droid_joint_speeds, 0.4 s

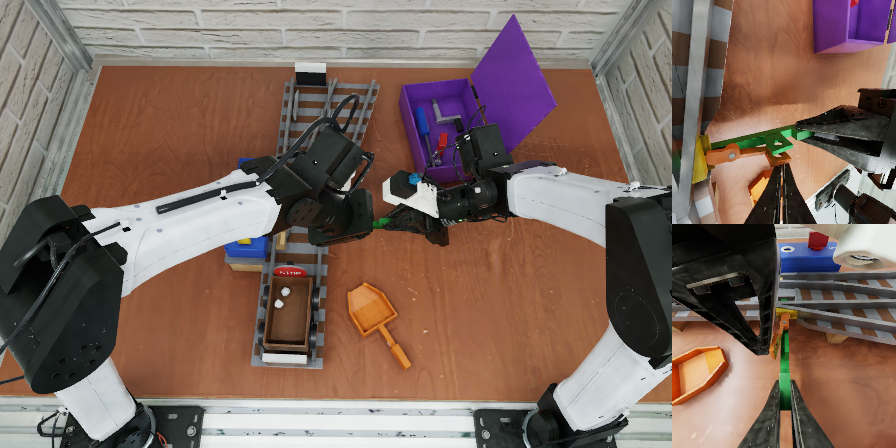R joints 15 106 58 -22 -53 -65, 321 -85 59, 1 82 -57, 100 -2 -1, 10. L joints -44 107 75 -29 14 -49, 298 -39 79, 16 -51 -84, -1 -86 52, 0. Camera -6 6 716, 44 0 -90, 1 -100 0

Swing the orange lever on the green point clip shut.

[0.00, 0.00, 0.00, 0.00, 0.00, 0.00, 1.00, 0.02, 0.06, 0.08, -0.02, 0.01, 0.02, 1.00]
